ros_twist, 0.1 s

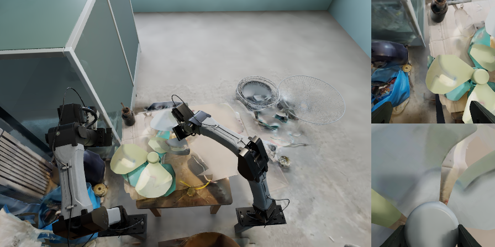R 386 24 143, 40 23 -89, 48 -88 -1, 59. L 273 354 305, 47 1 -88, 1 -100 0, 92. Camera -142 31 987, 56 -3 -83, -6 -100 -1

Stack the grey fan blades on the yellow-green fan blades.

right_twist: {linear: {x: -0.071, y: 0.126, z: 0.027}, angular: {x: 0.00, y: -0.02, z: 0.15}}
right_gripper: {position: 0.018}
left_twist: {linear: {x: 0.000, y: 0.000, z: 0.000}, angular: {x: 0.00, y: 0.00, z: 0.00}}
left_gripper: {position: 0.092}
